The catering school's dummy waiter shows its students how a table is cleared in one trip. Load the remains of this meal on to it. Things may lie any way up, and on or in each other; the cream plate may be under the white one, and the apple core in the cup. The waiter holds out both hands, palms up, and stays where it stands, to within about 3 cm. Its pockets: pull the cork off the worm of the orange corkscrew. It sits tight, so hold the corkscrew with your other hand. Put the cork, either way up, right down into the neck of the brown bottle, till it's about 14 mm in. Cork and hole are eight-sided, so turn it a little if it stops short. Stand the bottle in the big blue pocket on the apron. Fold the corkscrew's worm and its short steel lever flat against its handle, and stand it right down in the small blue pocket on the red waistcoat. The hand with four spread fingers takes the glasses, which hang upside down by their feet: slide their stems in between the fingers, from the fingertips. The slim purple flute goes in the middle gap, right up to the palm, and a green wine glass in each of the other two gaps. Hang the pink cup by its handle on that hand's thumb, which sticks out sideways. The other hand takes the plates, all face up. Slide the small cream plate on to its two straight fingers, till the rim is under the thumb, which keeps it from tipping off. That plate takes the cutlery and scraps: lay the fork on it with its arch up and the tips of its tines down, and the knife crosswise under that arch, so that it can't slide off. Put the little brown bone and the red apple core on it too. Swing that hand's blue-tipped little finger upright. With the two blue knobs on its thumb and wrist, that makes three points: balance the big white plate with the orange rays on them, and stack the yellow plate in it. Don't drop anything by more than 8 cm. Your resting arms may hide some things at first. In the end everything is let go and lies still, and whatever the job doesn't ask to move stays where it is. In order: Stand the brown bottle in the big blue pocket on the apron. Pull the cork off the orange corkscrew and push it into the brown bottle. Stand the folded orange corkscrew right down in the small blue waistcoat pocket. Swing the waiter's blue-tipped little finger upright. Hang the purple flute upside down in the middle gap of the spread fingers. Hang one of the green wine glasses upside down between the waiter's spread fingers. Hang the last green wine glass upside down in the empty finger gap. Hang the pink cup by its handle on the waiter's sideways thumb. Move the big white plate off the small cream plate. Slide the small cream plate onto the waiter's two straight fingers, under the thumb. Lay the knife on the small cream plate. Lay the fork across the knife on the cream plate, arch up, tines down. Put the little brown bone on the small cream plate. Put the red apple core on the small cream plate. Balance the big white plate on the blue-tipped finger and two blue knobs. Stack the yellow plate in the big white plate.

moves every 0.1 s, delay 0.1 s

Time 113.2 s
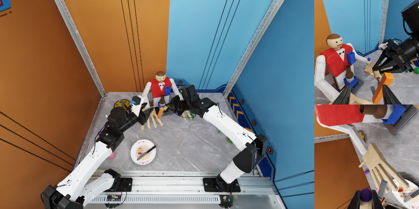C550 R516653373438562548546578458017 L492634358569507572573500431046

R487463519509508512490
R487463519509508512490
R487462519510508511490
R487462518510508511490
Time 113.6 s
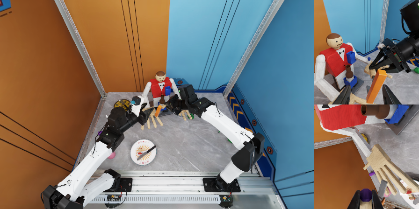C550 R514652375438560550540579454017 L492634358568507573573500431046

R489462517510506510490
R493464515511505509490
R495465514511504508490
R495466513511503508490
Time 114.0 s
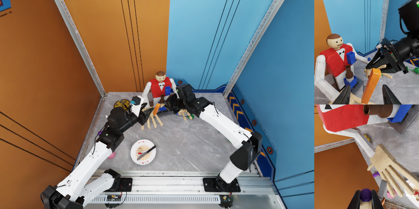C550 R512651376439559552536580452017 L492634358568507573573500431046

R495466513511503507490
R495466512511503507490
R495466512512503507490
R495467512511502507490
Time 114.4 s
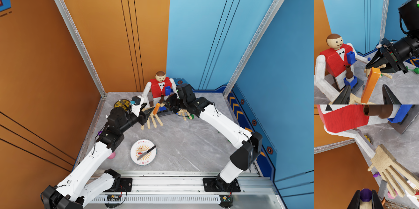C550 R512651376439559553535580452017 L492634358568507573573500431046

R495467512511502507490
R495467512511502507490
R495467512511502507490
R495467512511502507490
R495467512511502507490
R495467512511502507490
R495469511511502507490
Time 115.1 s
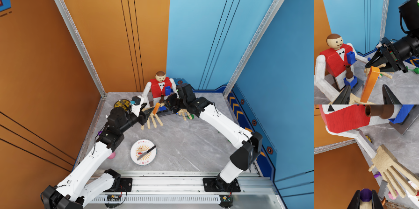C550 R512650377439558554534581453017 L492634358568507573573500431046

R496476508509501505490
R498485505506501503490
R499489503504501502490
R499490502503500502490
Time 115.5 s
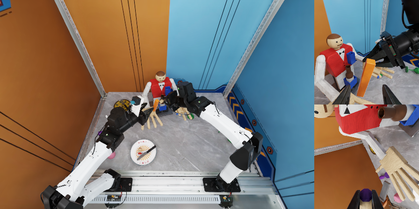C550 R511646379438553558531585457017 L492634358568507573573500431046

R499490502503500502490
R498490501503500502490
R498491501503500502490
R499491501503500502490
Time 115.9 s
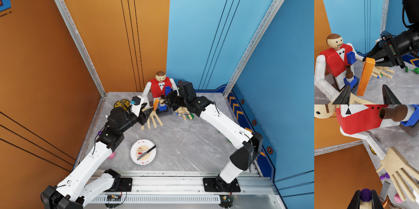C550 R511645379438552558531585457017 L492634358568507573573500431046

R499492501503500502490
R499492501503500502490
R499492501503500502490
R499492501503500502490
R499492501503500502490
R499493501
R499494500
R500494500
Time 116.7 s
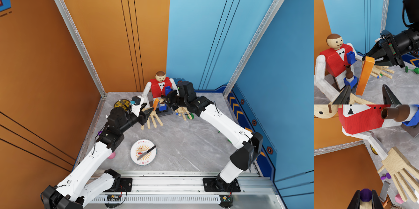C550 R511644379437551559530586458017 L492634358568507573573500431046

R500495500
R500495500
R500495500
R500495500
R500495500
R500495500
R500495500
R500495500
R500495500
R500495500
R500495500
R500495499
R500496499
R500497499
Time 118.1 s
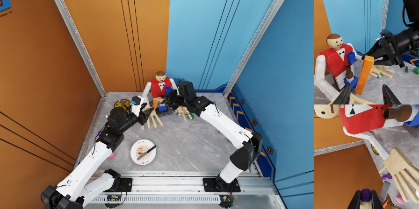C550 R511644380437550559530586459017 L492634358568507573573500431046

R501498499
R501498499
R501498498
R501498498
R501498498
R501498498
R501498498
R501498499
R501498498
R501498499
R501498499
R501498499 L503502505504502505500
R501498499 L507503510509503509500
R501498499 L510505514514504513500
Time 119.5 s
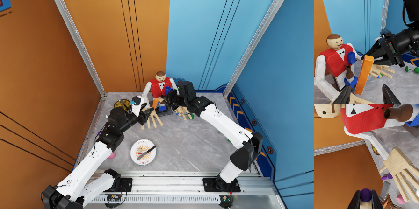C550 R511644380437550559530586459017 L493634359569507572572502431046

R501498499 L512504516517505515500
R501498499 L513500516515504512500
R501499499 L513497515512503508500
L512494513510502505500
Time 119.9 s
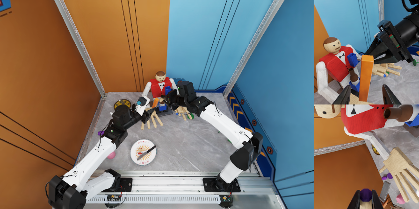C550 R511643380437550559530586459017 L496638363570509571569518430046

L511490510508502502500
L509486509507501500500
L508484509506500499500
L508484510506500499500
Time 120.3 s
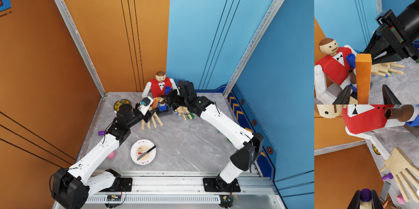C550 R511643379437549560529587460017 L499640366571509569566522429046

L508484510505500499500
L507486510505500499500
L504486508504499499500
L502486506504499499500
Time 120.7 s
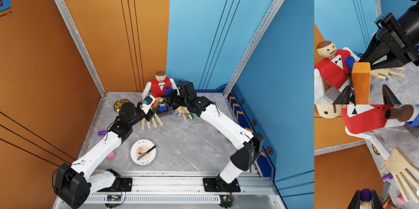C550 R511643379437549560529587460017 L501640368572508569566523428046

L501486505504499499500
L501486504504499499500
L501487504504499500500
L501488504504499500500
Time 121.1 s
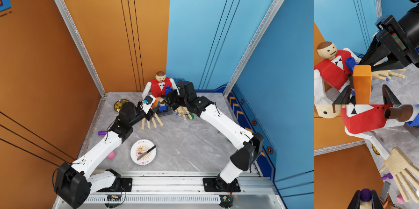C550 R511643379437549560529587459017 L502639368572508569566523429046

L501488504504500500500
L501488504503500499500
L501488504503500499500
L501488504503499499500
L501488504503499499500
L501488504503500499500
L501488504503500499500
L501488504503500499500
L500488504503499499500
L500488504503499499500
L500488504503499499500
L501488504503500499500
L501488504503500499500
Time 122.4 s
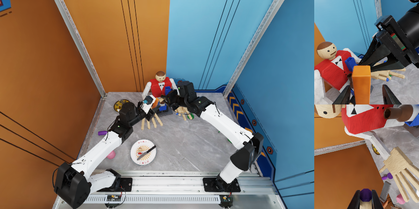C550 R511643379437549560529587459017 L502639368572508569566524429046

L501490504
L500493503
L500493503
L500493503
L500493503
L500493503
L500493503
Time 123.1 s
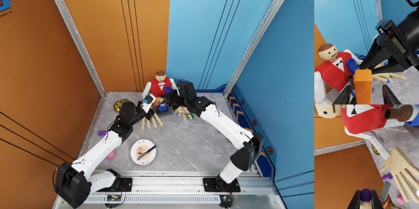C550 R511643379437549560529587459017 L502638368572507569566524429046

L500494503
L499497502
hold
hold
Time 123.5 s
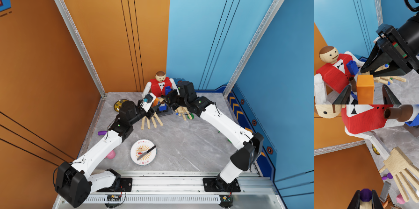C550 R511643379437549560529587459017 L502636369572506569566525429046

hold
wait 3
L500500500500500501460
L500500500500500501460
L500500500500500500475
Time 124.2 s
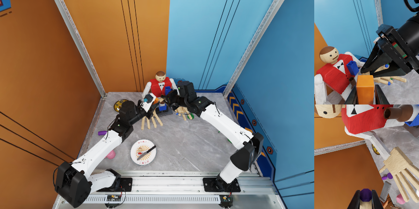C550 R511643379437549560529587460017 L502636369572505569566525429022

L500501500500500500483
L500500500500500500483
L500501500500500500483
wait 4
R505500504500503499490 L499499499
R511500509501505498490 L497498498
R511500509501505498490 L498498498
R512500510501506498490 L496497497501499500490
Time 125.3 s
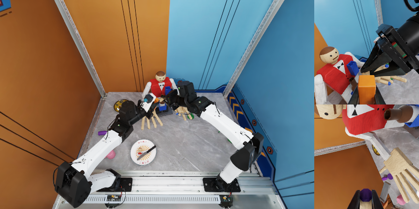C550 R511643380437549560529587460017 L502636369572505569566525429018

R515501512501508497490 L496496496
R517501514502509497490 L495495496
R516501513502508497490 L495495496
R516501513501508497490 L495495495
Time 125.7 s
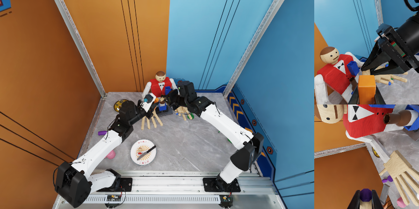C550 R513643381440549563529587460017 L502636369572505569566526430018

R514501511501507497490 L494494495
R513502511501506498490 L493493494
R513502511501506498490 L493493494502499499490
R512502510500506498490 L493492494
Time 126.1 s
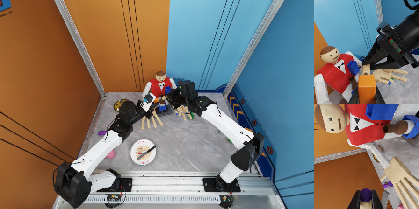C550 R516643383444549567528587460017 L502636369572506570566526430018

R510504507499505498490 L494492494
R507505505499503498490 L495493495
R505505504499502498490 L495494495
R505505504498502498490 L495495496
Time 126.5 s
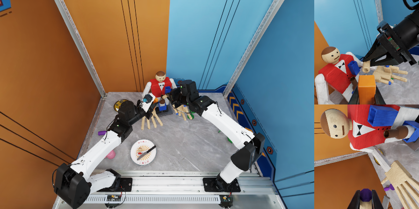C550 R517642385446548569527588460017 L501635368571505570567526430018

R505506503498502498490 L495495496
R505505503498502498490 L495495495
R505506503498502498490 L496495495
R505506503498502498490 L496495495
R505506503498502498490 L496495495
R504506503498502498490 L496495495
R505505503498502498490 L496495495
R504505503498502498490 L496496496
R503505502 L497498498
R503505502
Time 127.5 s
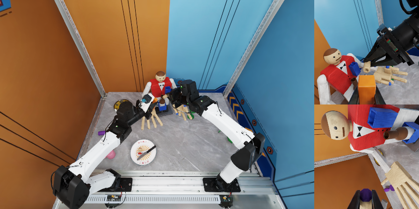C550 R518642385446548569527588460017 L500634367571503570567526431018

R503505502 L500502500
R503505502 L500502500
R503505502 L500502500
R502505502
R501504502
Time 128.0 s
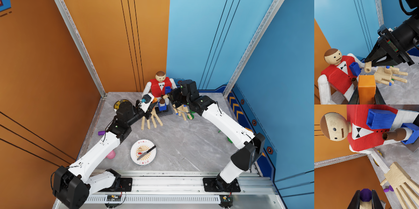C550 R518642385447549569528587459017 L500633367571503570567526431018

R500503501
R499504501
R499503501
R499503502
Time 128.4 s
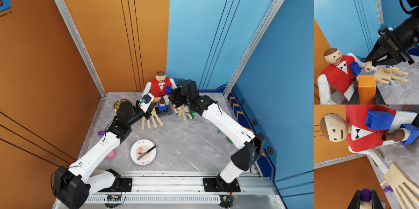C550 R519643385448550569528587459017 L500634367571504570567526431018

R499503502
R499503502
R497504505505498497490 L487501493498500501490
R496505509510496493490 L474502485496500502490
R495505510512495492490 L471502481495500502490
R495509511513495490490 L469505480494500504490
R494512511513494490490 L470514483491501506490
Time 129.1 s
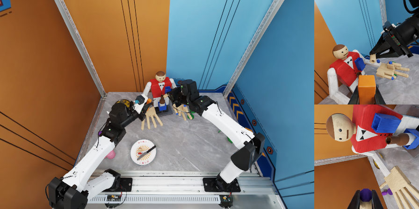C550 R518641387448546572533588467017 L491632364569504573569526433018

R494512511513494489490 L468522487488500507490
R493512511514494489490 L466525487487500507490
R493512511515494488490 L467523485488501505490
R493514511515495488490 L469520484489501504490
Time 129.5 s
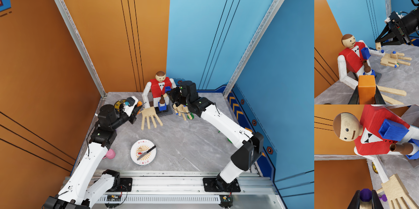C550 R518642389448542575542588480017 L478635361564513576572525435018

R493514510515495488490 L470518483490502503490
R492513510515494488490 L470519482490502501490
R492512510515494489490 L471518482490502500490
R492512510515494489490 L472517482490502498490
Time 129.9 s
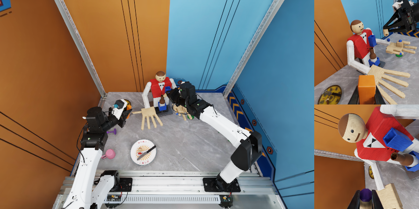C550 R518643392449536578552585494017 L463639358559520578575523438018

R492514510515495488490 L473518481490503497490
R492515510514495488490 L474516482491503496490
R492515510514495488490 L474516482492504494490
R492516509514495487490 L475516482493505492490
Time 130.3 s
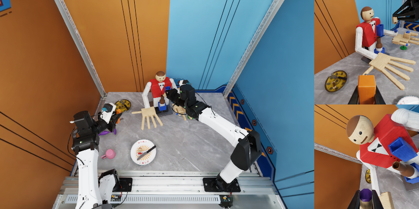C550 R517644394449530581560579509017 L450644354553526581580517442018

R492516509514495488490 L476515483494505491490
R492516509514496487490 L478514482496504489490
R493516509515496488490 L480512481498504489490
R493516508515496488490 L481511481499503488490
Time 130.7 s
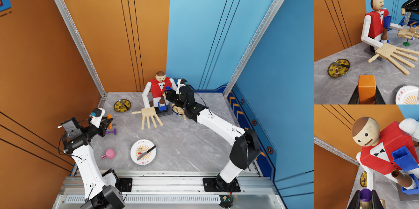C550 R517645396449524582568570522017 L437651350550528582584509446018

R493517509516496486490 L493504486500505490490
R493516510518496485490 L505497490501507492490
R494516511520496484490 L513490493503507494490
R494517510521496483490 L512488495503506493490
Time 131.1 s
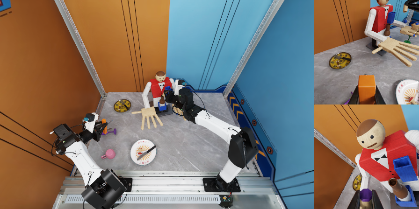C550 R516646399448518584575557534017 L430656347550529582585504447018

R495516511522496483490 L510490497502505493490
R495515510523496482490 L510490498501504492490
R494515510523496482490 L509490498501504492490
R494515508523496482490 L508490498501503492490
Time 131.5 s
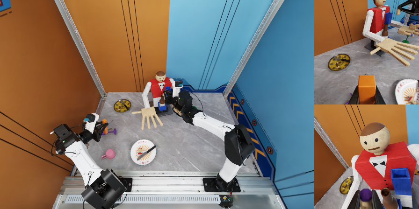C550 R515649402448509585582535546017 L431656346551528581584505445018

R492516507523496483490 L508490498501503492490
R492518507522496482490 L508490498501503492490
R491519508516496487490 L508490498501504493490
R492520509510497491490 L508490498501503493490
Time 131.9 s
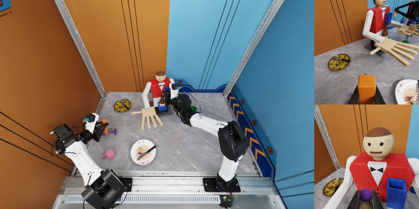C550 R515651405448500585585511552017 L431655346551528581584505445018

R493519508506497495490 L508490498501504492490
R493517507503497498490 L508490499501503492490
R493514506502497499490 L508490499501503492490
R493512506502497500490 L508490499501503492490
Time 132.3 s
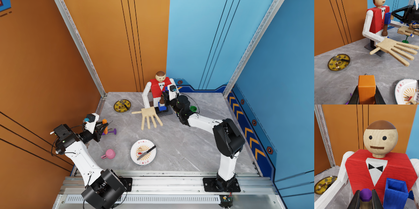C550 R514655408448499585585503552017 L431655346551528581583506445018

R493510507502497500490 L508491498501503493490
R492510507502497500490 L508491498501503492490
R493508506502497500490 L508491498501503493490
R493507503501497501490 L508491498501503492490
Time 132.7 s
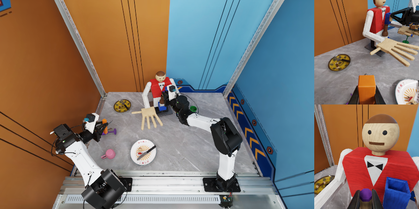C550 R514657410447498585585501553017 L431655346551528581584506445018

R494506501501497501490 L508491498501503492490
R494505501501497501490 L508491498501503492490
R494505501 L508491498501503492490
R494506501 L508491498501503492490
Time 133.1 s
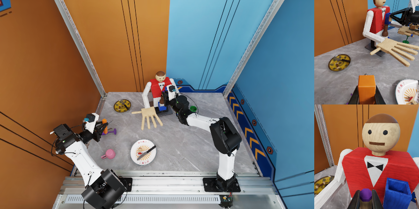C550 R514657410447498585585501553017 L431655346551527581583506445018

R494507501 L507493498500503493490
R495507501 L506494498500503494490
R494507501 L506494498500502494490
R495507501 L505493499500502495490
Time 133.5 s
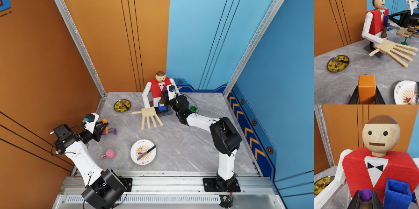C550 R514657410447497585585501553017 L432655346552526581583504445018

R494507501 L505493499500502495490
R494507501 L505493499500502495490
R494507501 L505493499500502495490
R494507501 L505493499500502495490
R494507501 L504493499500502495490
R495507500 L504493499500502495490
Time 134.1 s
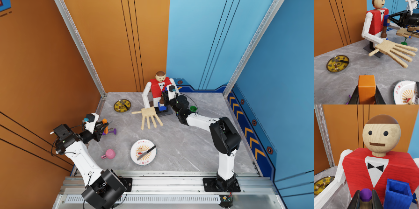C550 R513657411447497584584501553017 L432655346553526581583504445018

R497504499 L504494499500502495490
L503496500500502495490
L503497500500502496490
L503497500500502496490
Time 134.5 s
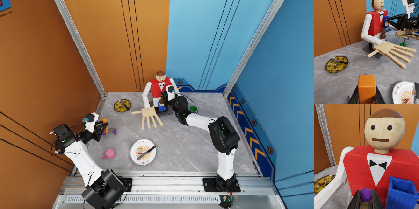C550 R512659411445497584584501555017 L432654346553525581583503444018

L503497500500502496490
L503497500500501496490
L503497500500502497490
L502497500500502497490
L503497500500502497490
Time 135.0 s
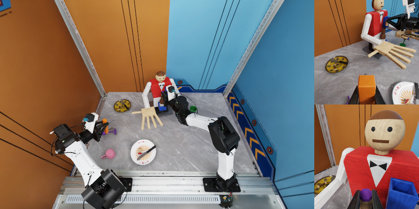C550 R512659411445497584584501555017 L432654346553525581583503444018

L503497500500501497490
L503497500500501497490
L503497500501501497490
L503497500501502497490
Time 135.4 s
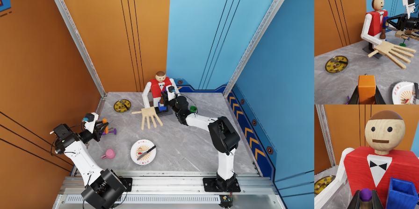C550 R512659411445497584584501555017 L432654346553525581583502444018

L503497499500502497490
L503498499500502497490
L503498499500502497490
L503497500500501497490
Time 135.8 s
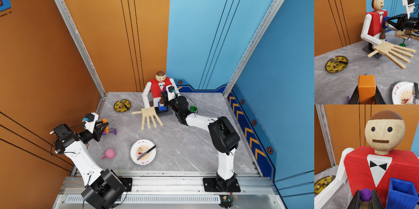C550 R512659411445497584584501555017 L432654346554525581583502444018

L503497500500501497490
R500505504 L502497500500501497490
R500508507 L503497500500501497490
R499510510 L503497500500502497490
